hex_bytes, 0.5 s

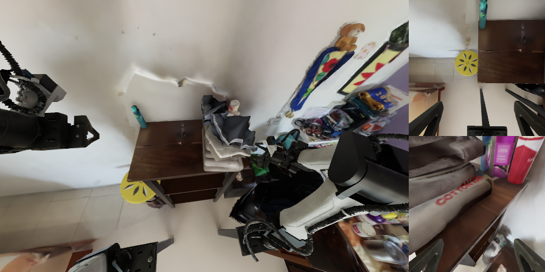R 290 529 330, -73 36 59, 63 2 77, 94. L -310 257 181, -9 86 50, 99 1 15, 94. Camera 575, 5 79 61, 100 -6 0

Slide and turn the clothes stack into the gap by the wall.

77A7F185484A8587DC000800800800800800800000
